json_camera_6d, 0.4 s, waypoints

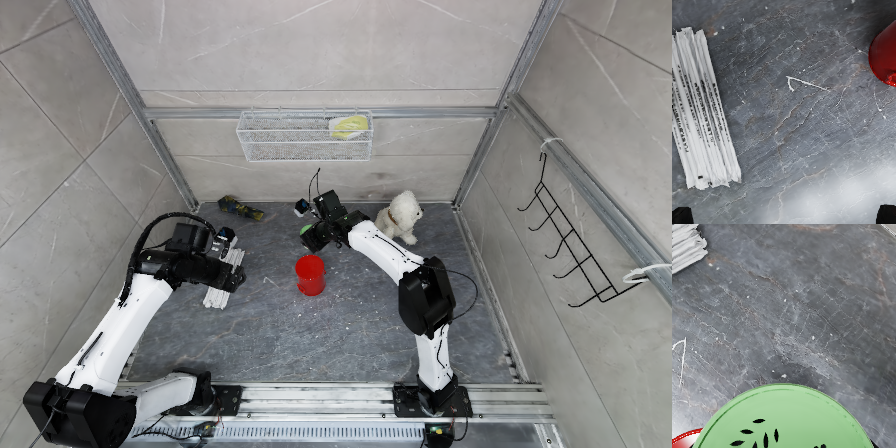R -79 39 889, -51 17 84, 64 -58 50, 66. L -300 138 773, 17 25 95, 94 26 -23, 94. Camera 886, -1 -65 -76
{"right": {"position": [-0.079, 0.039, 0.889], "rotation": [-0.570, -0.800, -0.188, 0.644, -0.577, 0.502], "gripper": 0.066}, "left": {"position": [-0.300, 0.138, 0.773], "rotation": [0.301, -0.935, 0.190, 0.939, 0.255, -0.230], "gripper": 0.094}}

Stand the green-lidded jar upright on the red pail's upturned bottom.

{"right": {"position": [-0.080, 0.071, 0.844], "rotation": [-0.442, -0.885, -0.143, 0.798, -0.462, 0.387], "gripper": 0.056}, "left": {"position": [-0.300, 0.138, 0.773], "rotation": [0.300, -0.935, 0.190, 0.939, 0.255, -0.231], "gripper": 0.094}}
